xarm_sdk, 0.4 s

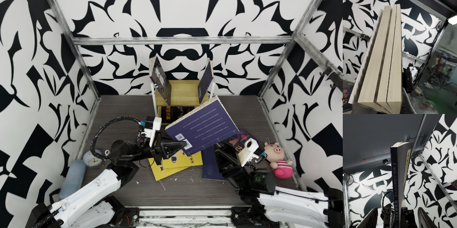R 139 -80 400, 38 60 71, 91 -12 -39, 54. L 151 28 399, 2 -94 33, -91 12 39, 7. Camera -120 67 891, 62 -1 -78, -1 -100 0
right.set_servo_cartesian([138.9, -79.8, 400.0, -28.7, -36.2, -79.5])
right.set_gripper_position(503)
left.set_servo_cartesian([150.6, 28.5, 398.5, 49.8, -59.5, 37.2])
left.set_gripper_position(61)

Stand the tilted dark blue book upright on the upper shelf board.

right.set_servo_cartesian([153.3, -58.4, 433.0, -27.7, -34.8, -80.4])
right.set_gripper_position(505)
left.set_gripper_position(0)
